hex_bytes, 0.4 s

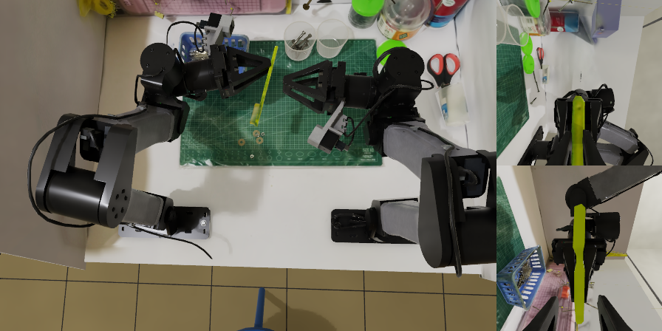R 33 660 256, -99 0 12, 0 -100 2, 40. L -14 660 296, 99 1 16, 0 -100 2, 12. Camera 844, -6 98 17, 100 6 0

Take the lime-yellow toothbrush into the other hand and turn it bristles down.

86F7F58DD7F98357EF90F800800800800800800FFF
